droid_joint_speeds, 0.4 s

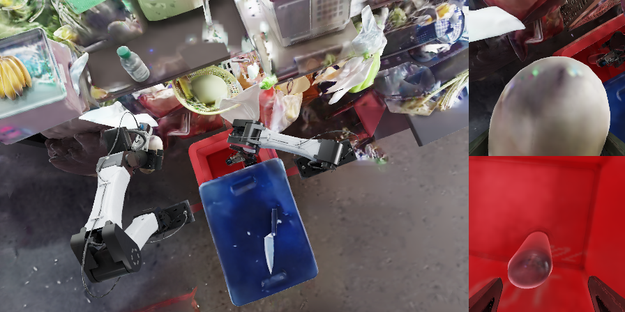R joints 52 195 88 26 -11 -42, 155 -56 -528, -7 23 -97, 99 9 -4, 92. L joints -5 76 37 -38 6 24, 236 271 -56, 21 -13 -97, -50 -87 0, 89. Camera 4 -1 867, 13 -1 -99, -35 -94 -4

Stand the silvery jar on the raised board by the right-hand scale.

[0.02, 0.25, 0.35, -0.13, -0.04, -0.19, 0.00, 0.00, 0.00, 0.00, 0.00, 0.00, 0.00, 0.24]
